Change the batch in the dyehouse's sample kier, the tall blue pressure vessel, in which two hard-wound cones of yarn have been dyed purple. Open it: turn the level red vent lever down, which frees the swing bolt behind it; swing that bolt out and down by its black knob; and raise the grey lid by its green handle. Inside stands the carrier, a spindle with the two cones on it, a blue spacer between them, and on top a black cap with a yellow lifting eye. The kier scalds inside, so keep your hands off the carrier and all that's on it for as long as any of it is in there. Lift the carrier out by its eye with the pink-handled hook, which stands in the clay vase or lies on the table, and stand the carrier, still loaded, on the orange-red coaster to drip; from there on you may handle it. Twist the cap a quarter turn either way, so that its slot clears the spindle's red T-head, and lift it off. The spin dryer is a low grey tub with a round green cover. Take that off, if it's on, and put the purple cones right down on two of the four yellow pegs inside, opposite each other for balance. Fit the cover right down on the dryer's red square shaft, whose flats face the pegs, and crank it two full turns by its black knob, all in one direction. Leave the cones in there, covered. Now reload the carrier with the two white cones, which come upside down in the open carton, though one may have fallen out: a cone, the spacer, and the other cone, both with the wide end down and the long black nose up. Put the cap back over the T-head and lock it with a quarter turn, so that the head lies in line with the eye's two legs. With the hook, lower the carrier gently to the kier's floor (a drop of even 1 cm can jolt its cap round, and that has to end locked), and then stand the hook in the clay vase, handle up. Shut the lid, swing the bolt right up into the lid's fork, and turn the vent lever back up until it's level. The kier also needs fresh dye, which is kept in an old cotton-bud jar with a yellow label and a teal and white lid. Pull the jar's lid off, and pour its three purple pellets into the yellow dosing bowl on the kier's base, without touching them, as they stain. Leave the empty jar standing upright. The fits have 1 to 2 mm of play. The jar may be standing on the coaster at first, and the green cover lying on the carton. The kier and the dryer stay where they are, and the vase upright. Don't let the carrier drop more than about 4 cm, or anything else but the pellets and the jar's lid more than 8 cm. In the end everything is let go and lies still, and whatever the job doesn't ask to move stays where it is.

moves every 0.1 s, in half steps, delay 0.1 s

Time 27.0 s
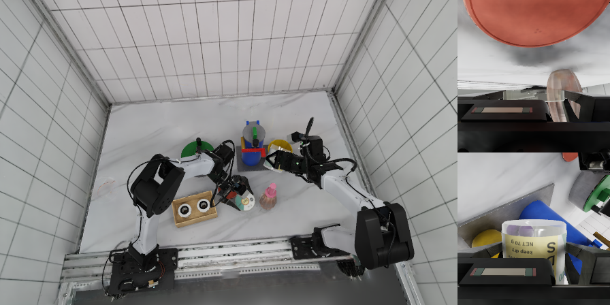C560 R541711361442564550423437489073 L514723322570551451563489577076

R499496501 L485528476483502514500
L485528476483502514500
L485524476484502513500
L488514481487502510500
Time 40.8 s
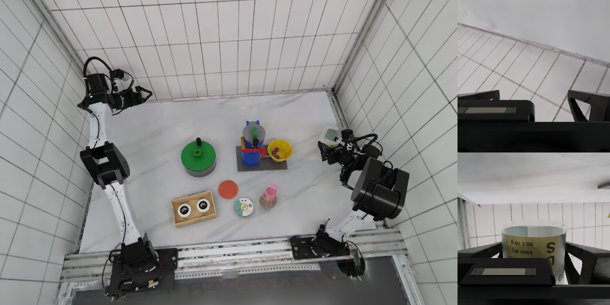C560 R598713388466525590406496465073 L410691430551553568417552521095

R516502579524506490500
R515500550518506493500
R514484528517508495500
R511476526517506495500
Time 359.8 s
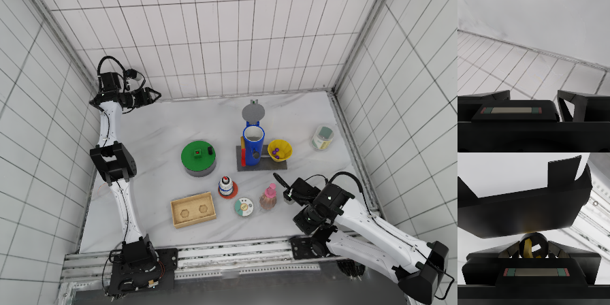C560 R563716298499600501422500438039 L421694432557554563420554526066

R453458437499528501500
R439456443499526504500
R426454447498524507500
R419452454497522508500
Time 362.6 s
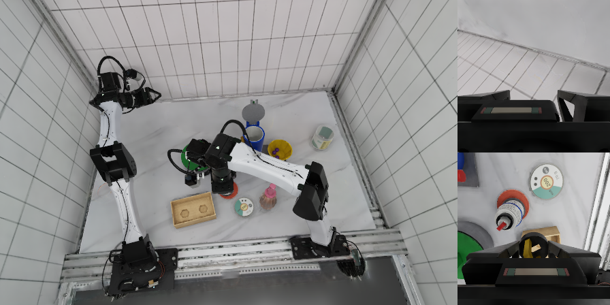C560 R494698329497600501512501401039 L421694432557554563420554526066

R509510564500452497500
R512510541499464496500
R511508526499474496500
R511502511497484497500
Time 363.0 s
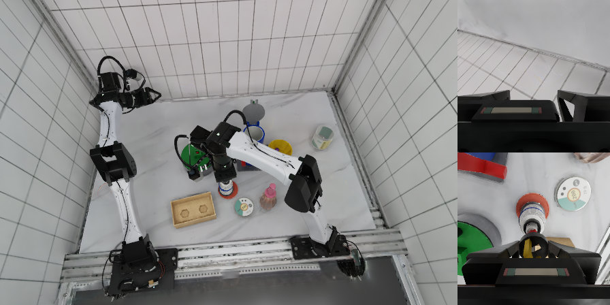C560 R495701339498600500531501405039 L421694432557554563420554526066

R507496504499490499500
R506494503499494499500
R504494501
R504494501
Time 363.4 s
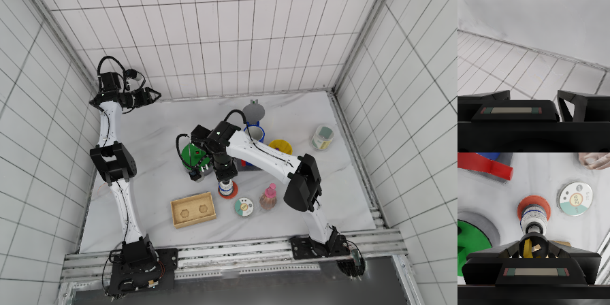C560 R495702340499600500536500407039 L421694432557554563420554526066

R506492500
R506492500
R507496499
R504498499
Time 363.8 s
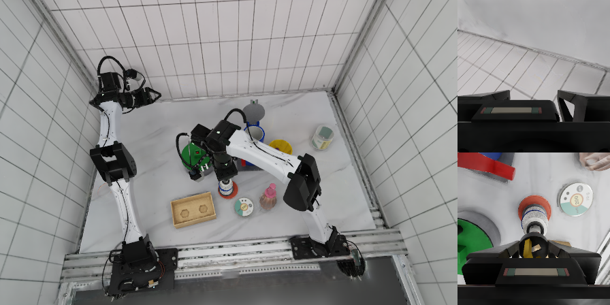C560 R495701341499600500537500407039 L421694432557554563420554526066

hold
hold
hold
hold
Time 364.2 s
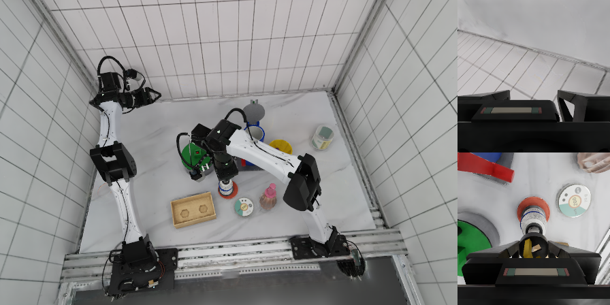C560 R496701340500600499537499407039 L421694432557554563420554526066

R497506500501498501500
R497512500
R497512500
R494516500503498503500
R493516501503498506500
R493520501503500506500
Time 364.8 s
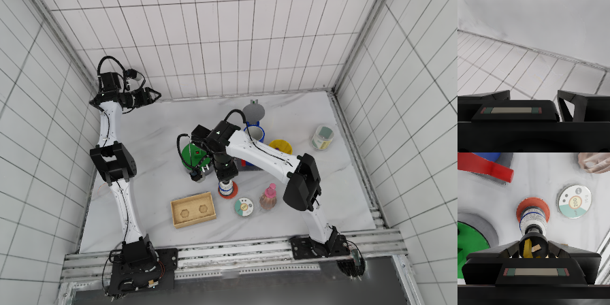C560 R496703340500600499537499407039 L421694432557554563420554526066

R491510503504500507500
R491504503506500509500
R491504503504500507500
R493506501504500507500
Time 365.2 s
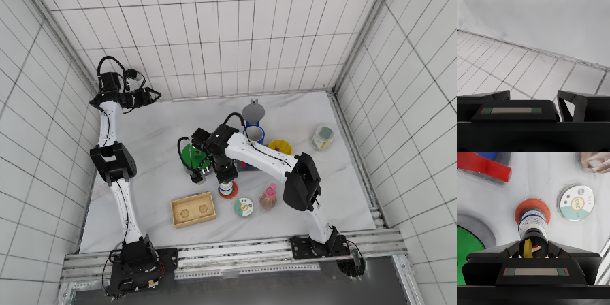C560 R496707340501600498537498407039 L421694432557554563420554526066

R493506501504500507500
R494504500504500507500
R497502500503500506500
R500500500500500500500
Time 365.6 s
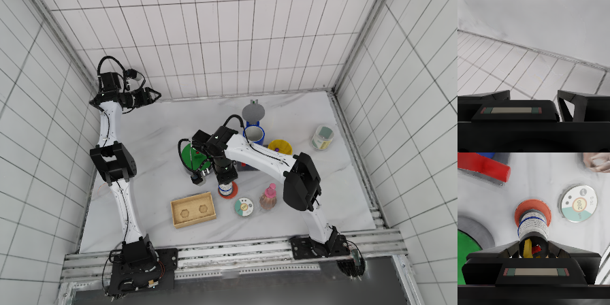C560 R496709340501600499537498407039 L421694432557554563420554526066

hold
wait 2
R499500501500518500500
R499500501500536500500
R500500500501570501500
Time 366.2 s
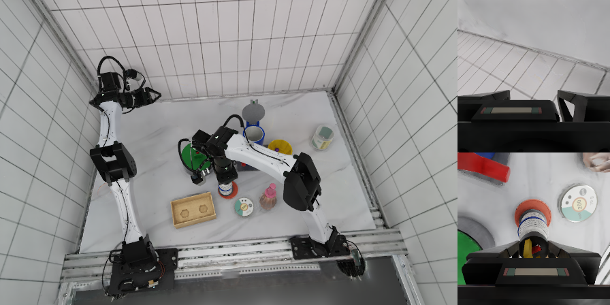C560 R496709340501600498535498406039 L421694432557554563420554526066

R500500500503598500500
R500500500503616500500
R500500500503626500500
R500500500503630500500
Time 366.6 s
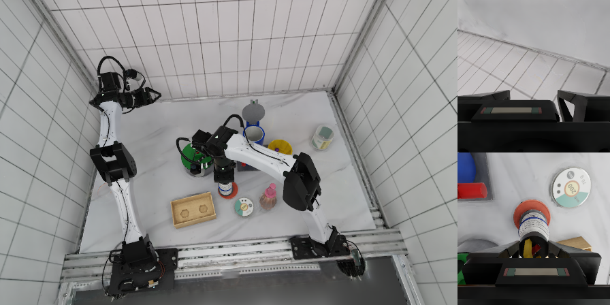C560 R496709340501600499494499400039 L421694432557554563420554526066

R500500500503634500500
R499500499503634500500
R499500501503636500500
R497500500503618500500
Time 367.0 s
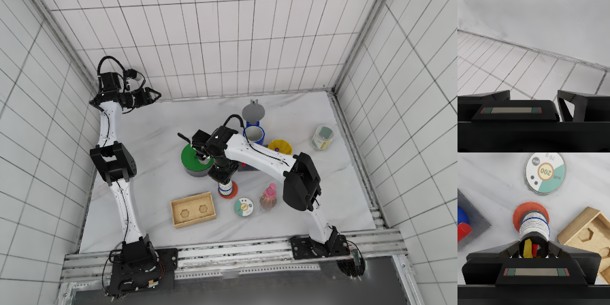C560 R497709339502600499438500422039 L421694432557554563420554526066

R497500500503600500500
R497500500503568500500
R496500501501542501500
R496500501501522501500
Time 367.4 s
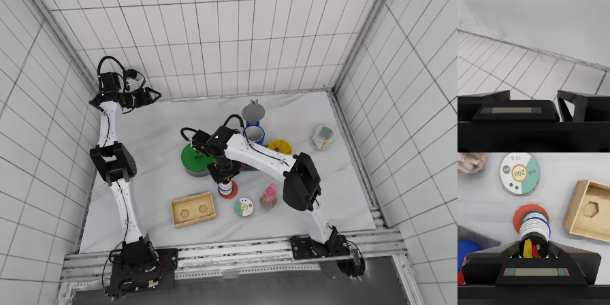C560 R497709339502600499412501453039 L421694432557554563420554526066

R496500501501514501500
R496500501501508501500
R496500501501506501500
hold
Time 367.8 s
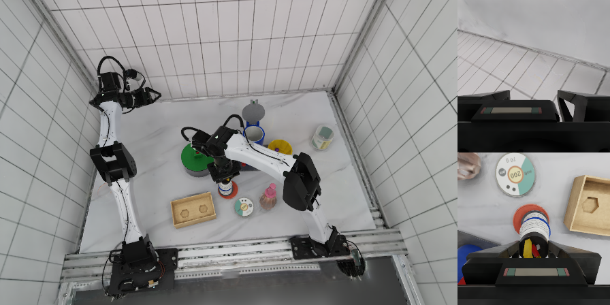C560 R497709339502600499408501461039 L421694432557554563420554526066

hold
hold
hold
R499500501501500501521
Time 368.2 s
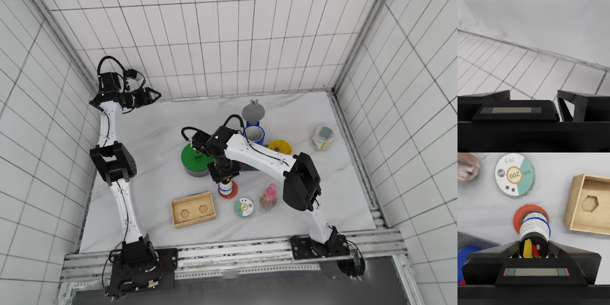C560 R497709339502600499407502462039 L421694432557554563420554526066

R499500501501500501521
R499500501501500501513
hold
hold
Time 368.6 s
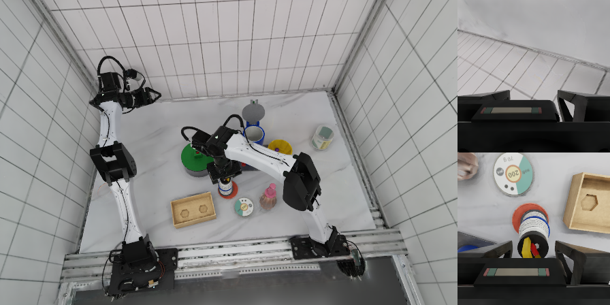C560 R496709339501600499407501463059 L421694432557554563420554526066

hold
R510490493497500494500
R519480488494500491500
R511456497500500494500
R506438506504502496500
R504426499528506506500
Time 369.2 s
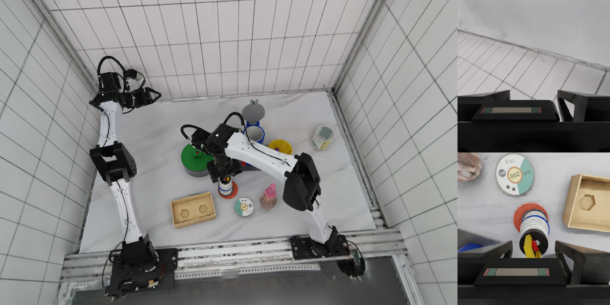C560 R496705339501600500407501463059 L421694432557554563420554526066

R510424487552510513500
R532424461566514516500
R532406455579514527500
R542402462583518531487
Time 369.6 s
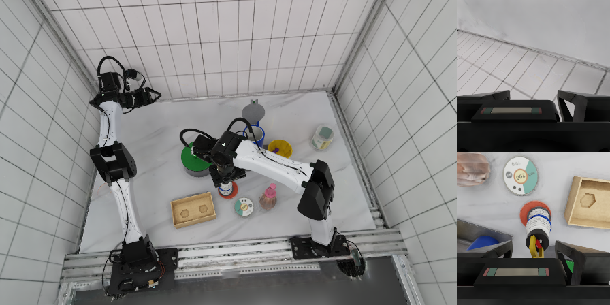C560 R500697333499598519407506465059 L421694432557554563420554526066

R551414472582520529487
R562426481582522527492
R570430485583522528500
R581432494583522531500
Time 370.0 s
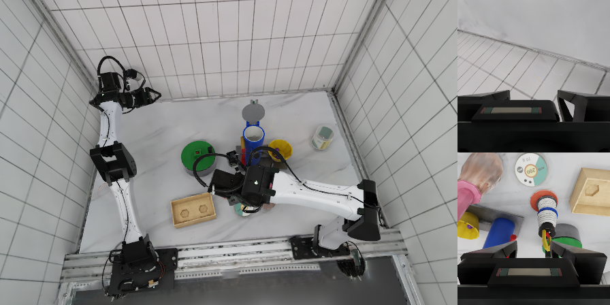C560 R509687323490585552405507469047 L421694432557554563420554526066

R588430501584522532500
R595436514584520532500
R597442520583518531500
R587466521572516534500
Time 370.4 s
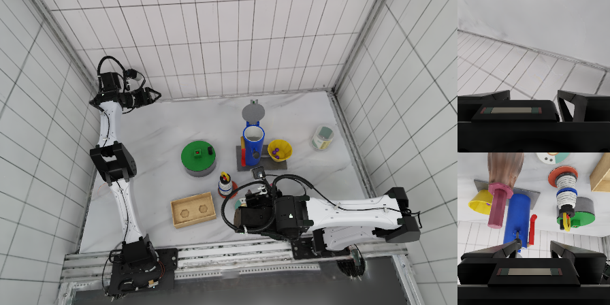C560 R523681320483560578403506475046 L421694432557554563420554526066

R575484519560512536500
R549500525545510526500
R526504527532510516500
R508494523524508510500
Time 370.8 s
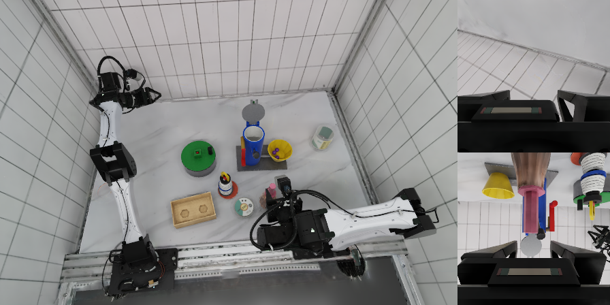C560 R535684322481539590402501479046 L421694432557554563420554526066

R503490517520506503500
R501484513516504502500
R503484511514504500500
R504484510513504499500
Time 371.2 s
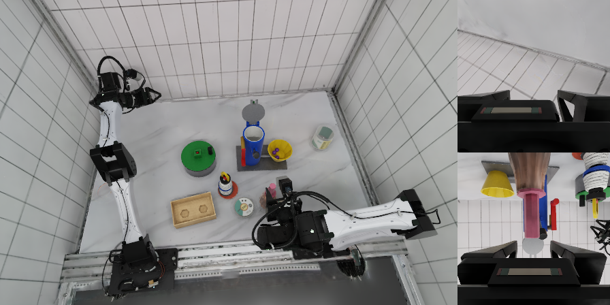C560 R535685323481536591402499480046 L421694432557554563420554526066

R506484509514504497500
R506484509514502497500
R507484510513502499500
R506486509511502497500
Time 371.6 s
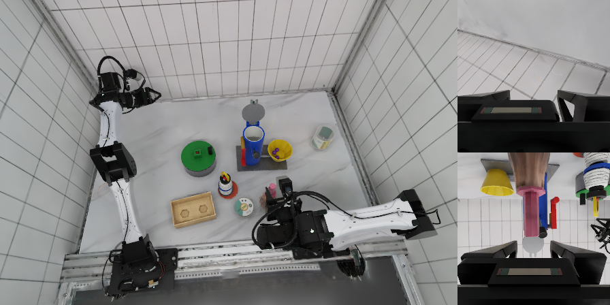C560 R535684324481534592402499480046 L421694432557554563420554526066

R504490504507502499500
R501492501
hold
hold
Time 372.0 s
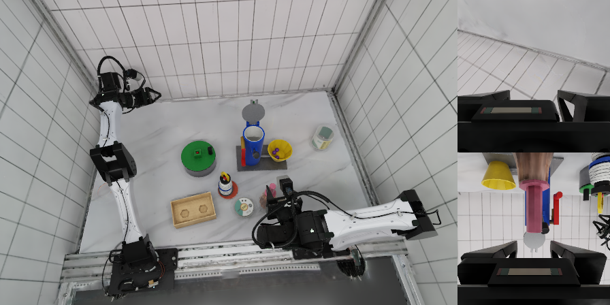C560 R536683325482530594402501481046 L421694432557554563420554526066

hold
hold
R489508500497498506500
R479516498493496513500
R477532505496496513500
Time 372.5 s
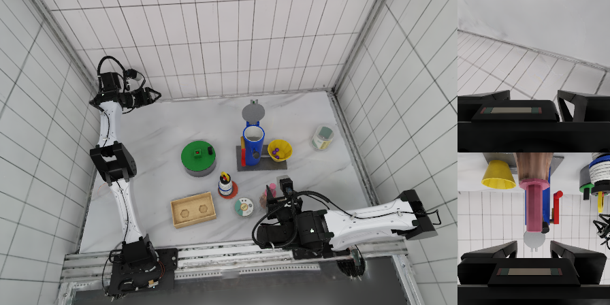C560 R535683325482530594402500481046 L421694432557554563420554526066

R481542510496498510500
R486544511496498507500
R482534507494496508500
R486528505494496506500
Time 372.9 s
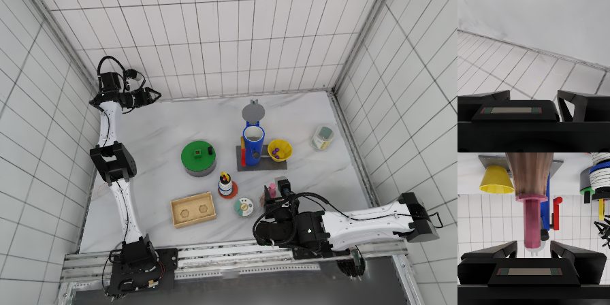C560 R535688327482528594402499482046 L421694432557554563420554526066

R489524503494496503500
R493524501494496500500
R497526500493496498500
R501528501493496498500
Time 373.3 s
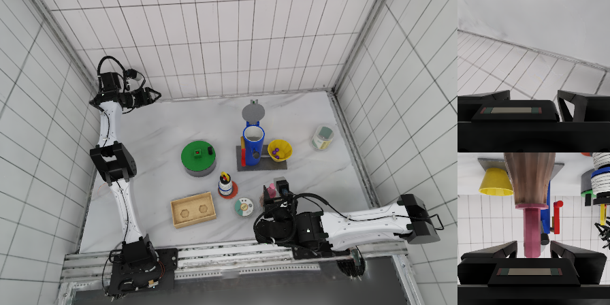C560 R534691328483528595402500482046 L421694432557554563420554526066

R500526500493496498500
R497520500493496501500
R492514497493496501500
R492514497493496504500
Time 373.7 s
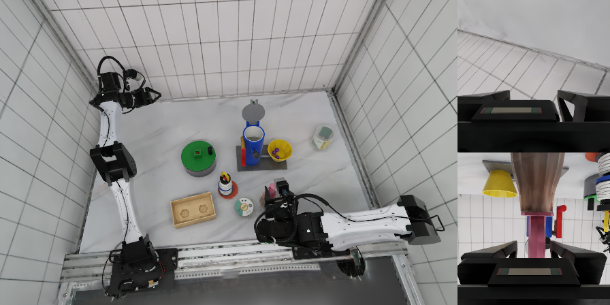C560 R536692328484528595402503482046 L421694432557554563420554526066

R492514497493496504500
R492514497493496504500
R493512498494496503500
R496506499
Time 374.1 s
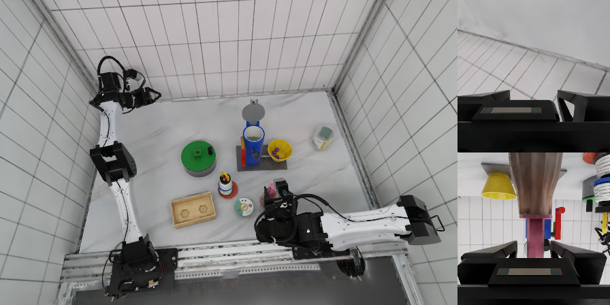C560 R535694328483529594402502481046 L421694432557554563420554526066

R496502499
hold
hold
hold
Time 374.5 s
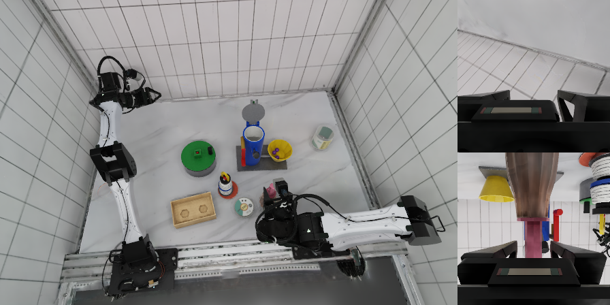C560 R535694328481530593402501480046 L421694432557554563420554526066

hold
R500500500500502500463
R500500500500502500463
R500498500500500500481
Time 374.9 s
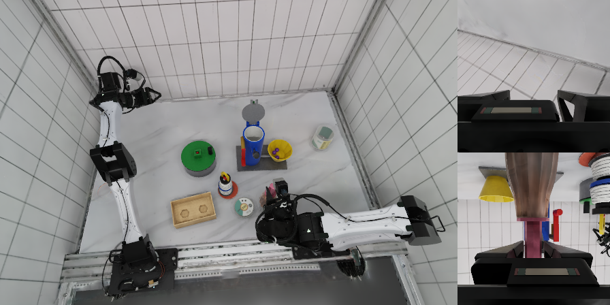C560 R535694328481530593402501480025 L421694432557554563420554526066

R503496500500500500489
R503496500500500500489
R500498500500500500489
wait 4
R503486500499500496490
R507472499500500492490
R508448500500500492490
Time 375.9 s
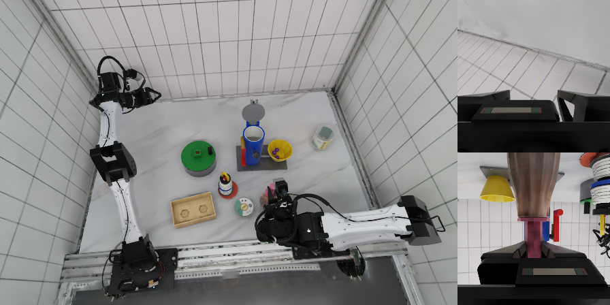C560 R535693328482531593402502480021 L421694432557554563420554526066

R511434500500500492490
R511422500500502494490
R511418500502500493490
R506418500500500497490
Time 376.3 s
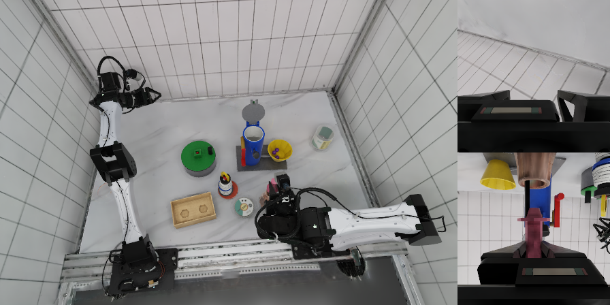C560 R535682328482531593402503480021 L421694432557554563420554526066

R503420500500500500490
R500444500501500501490
R500468500
R503494500
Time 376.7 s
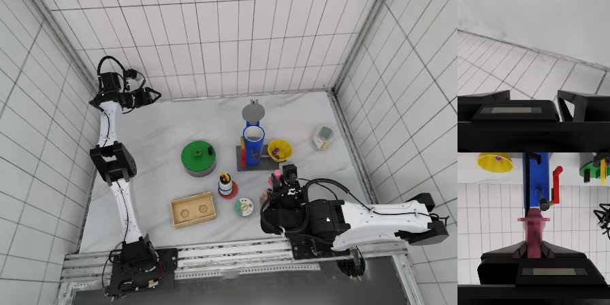C560 R535669328481531593402499480021 L421694432557554563420554526066

hold
R500496500
R499494501
R497494500
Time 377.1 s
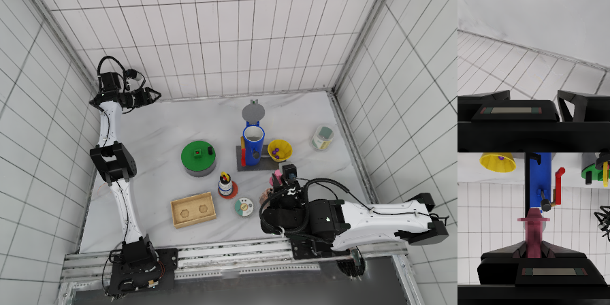C560 R535669328482531593402501480021 L421694432557554563420554526066

R497494500
R497494500
hold
hold
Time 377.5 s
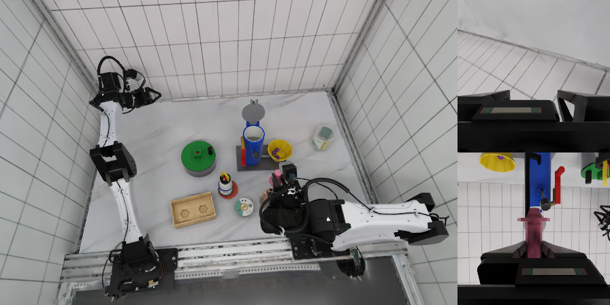C560 R535669328482531593402501480021 L421694432557554563420554526066

R482490498500492508490
R463484497498484513490
R429474491497462514490
R405468486497444511490
R383460488501426507490
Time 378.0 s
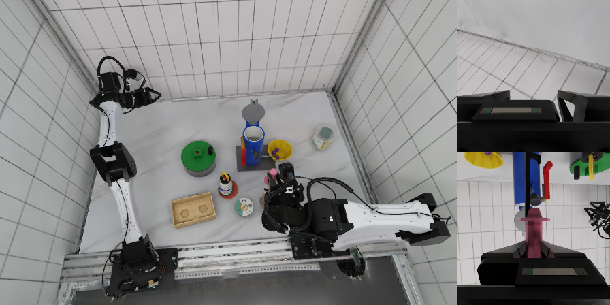C560 R530666328472530591404497472021 L421694432557554563420554526066

R364452490508410503490
R361466501513408502490
R364480507514406500490
R382496514516410502490
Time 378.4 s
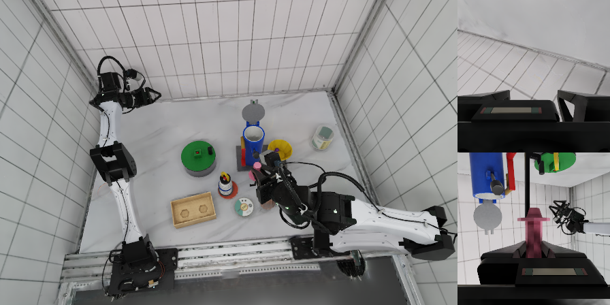C560 R516661331446531578417496444021 L421694432557554563420554526066

R397504517515410504490
R415508519514410509490
R428500517517410514490
R446504536517420514490
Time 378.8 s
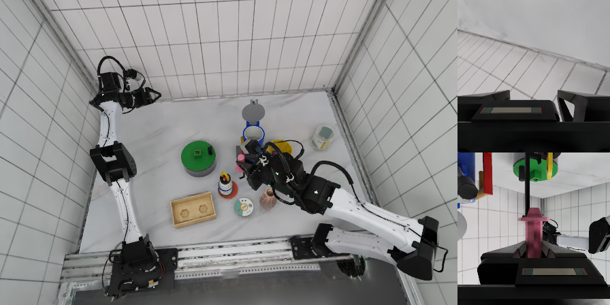C560 R506669341428536559437500422021 L421694432557554563420554526066

R461514555517430512490
R460510525513442510490
R448496487513452510490
R448462461515462516490
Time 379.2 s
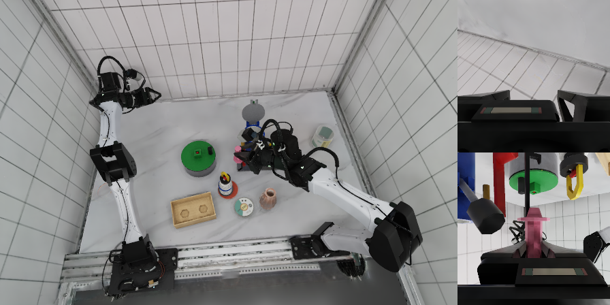C560 R503680353418541541455498411021 L421694432557554563420554526066

R461446468515474519490
R473450481514484517490
R480456486513488516490
R482458487511488514490
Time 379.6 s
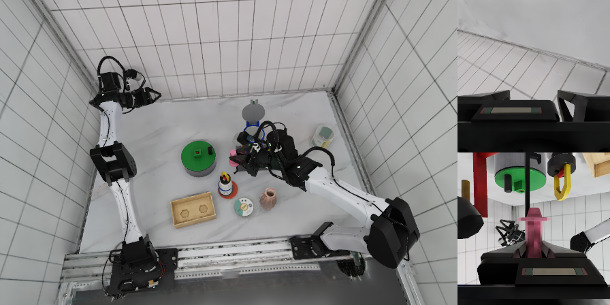C560 R499680350415539535462499408021 L421694432557554563420554526066

R483458488511488514490
R486462488510490513490
R489470491508492511490
R494478494507494507490
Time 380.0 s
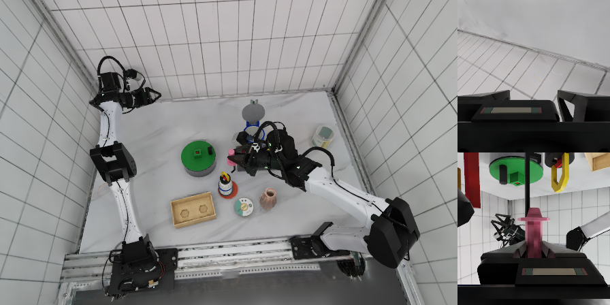C560 R498677349412534533465500406021 L421694432557554563420554526066

R500486497
R501494499
hold
R503502503
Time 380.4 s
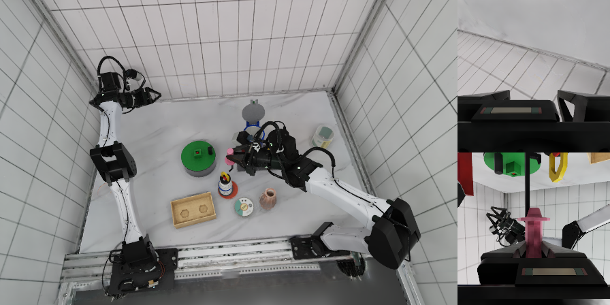C560 R497674348410531531468501405021 L421694432557554563420554526066

R503504503
R503504503
R503504503
R501504501
R501504501
hold
R501504501
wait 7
R500498500497504500490
R501494499497506503490
R496494493497508503490
R489494486497508503490
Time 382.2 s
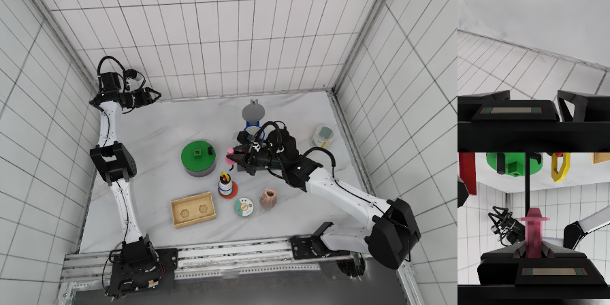C560 R497674348411531533466502406021 L421694432557554563420554526066

R481500477496506501490
R482504479496506501490
R486506486496504501490
R490506487
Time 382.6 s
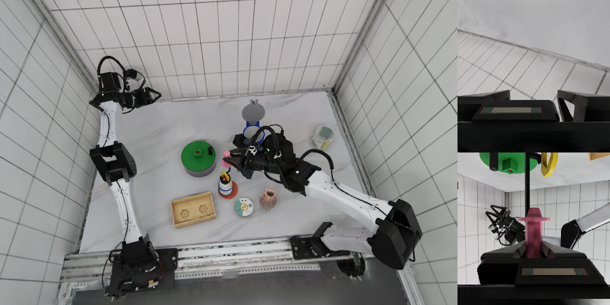C560 R494673345411531534465502406021 L421694432557554563420554526066

R492506489
R489506486
R489506486
R490506484499500501490
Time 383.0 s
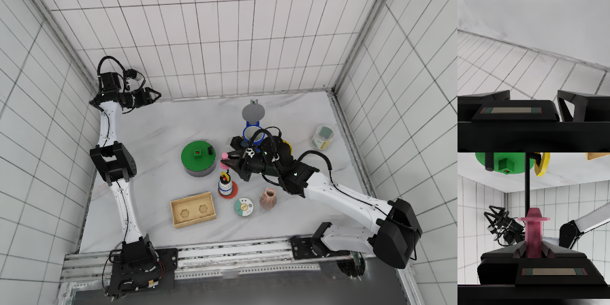C560 R492673343411531534465502406021 L421694432557554563420554526066

R490506484499498501490
R494504489
R496504493
R497504494
